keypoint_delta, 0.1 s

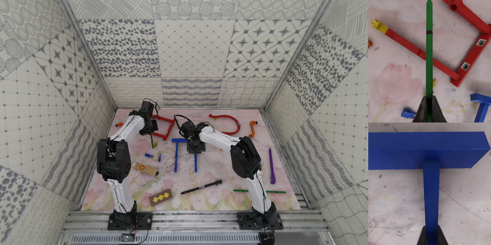R 71 841 464, 3 99 11, 100 -2 -2, 12. L -199 763 563, -2 93 36, 96 -8 26, 8. Camera 881, 0 77 64, 100 0 0

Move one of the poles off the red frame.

R496495499506500499481501501 L492491466469507480487504476
